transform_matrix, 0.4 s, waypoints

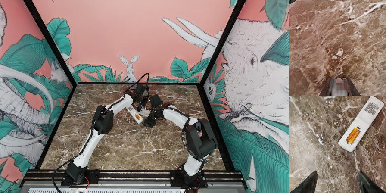R 321 -67 91, 15 47 -87, 95 -32 0, 70. L 535 -51 26, 48 -33 -81, -56 -83 0, 24. Camera -119 -57 880, 63 0 -77, 1 -100 0
right matrix: 0.281 0.947 0.155 0.321 0.823 -0.321 0.468 -0.067 0.493 -0.004 -0.870 0.091; gripper: 0.070
left matrix: 0.673 -0.559 0.483 0.535 -0.454 -0.829 -0.327 -0.051 0.584 0.001 -0.812 0.026; gripper: 0.024

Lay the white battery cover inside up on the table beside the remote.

right matrix: 0.282 0.947 0.153 0.321 0.824 -0.321 0.467 -0.067 0.491 -0.006 -0.871 0.090; gripper: 0.071
left matrix: 0.683 -0.559 0.469 0.533 -0.459 -0.829 -0.319 -0.050 0.568 0.003 -0.823 0.012; gripper: 0.019
